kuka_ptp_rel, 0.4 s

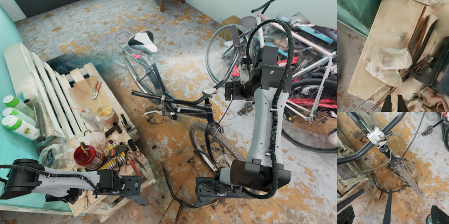R joints -12 78 99 -83 -6 -10, 283 -271 564, 47 0 -89, 0 -100 0, 93. L joints 100 132 23 40 13 35, -5 490 100, 17 38 -91, 88 -47 -3, 9. Camera -139 -25 1111, 53 3 -85, 2 -100 -3

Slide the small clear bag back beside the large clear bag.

R: GRIP(93.2)
L: PTP_REL {A1 -0.06, A2 3.19, A3 2.34, A4 -0.71, A5 0.04, A6 0.16}
L: GRIP(10.3)
